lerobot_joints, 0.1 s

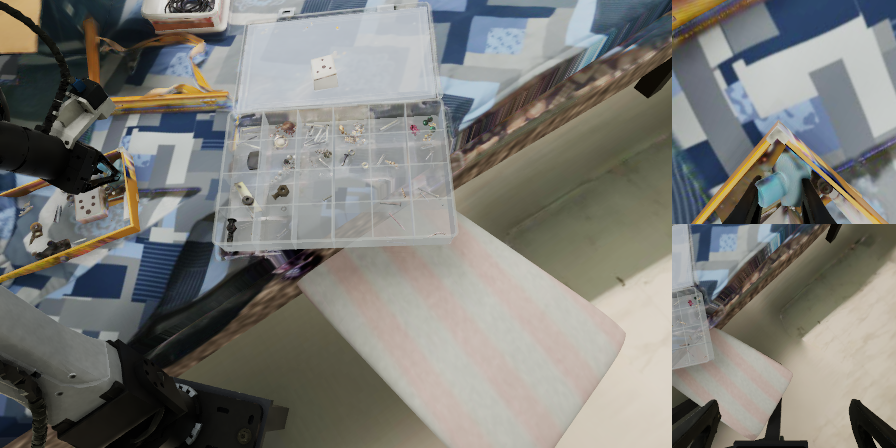R joints -12 77 98 -83 -6 -10, 278 -273 325, 47 0 -88, -1 -100 -1, 93. L joints 46 111 68 -37 19 61, 299 459 28, 34 -12 -93, -28 -96 2, 29. Camera 54 -6 559, 37 17 -91, 20 -97 -10
{"right_j1.pos": -11.8, "right_j2.pos": 77.2, "right_j3.pos": 98.3, "right_j4.pos": -83.4, "right_j5.pos": -5.7, "right_j6.pos": -10.2, "right_grip.pos": 100, "left_j1.pos": 46.0, "left_j2.pos": 111.4, "left_j3.pos": 67.8, "left_j4.pos": -37.1, "left_j5.pos": 18.9, "left_j6.pos": 60.5, "left_grip.pos": 32}

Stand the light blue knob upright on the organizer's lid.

{"right_j1.pos": -11.8, "right_j2.pos": 77.2, "right_j3.pos": 98.3, "right_j4.pos": -83.4, "right_j5.pos": -5.7, "right_j6.pos": -10.2, "right_grip.pos": 100, "left_j1.pos": 46.0, "left_j2.pos": 111.4, "left_j3.pos": 67.7, "left_j4.pos": -37.1, "left_j5.pos": 19.0, "left_j6.pos": 61.0, "left_grip.pos": 22}
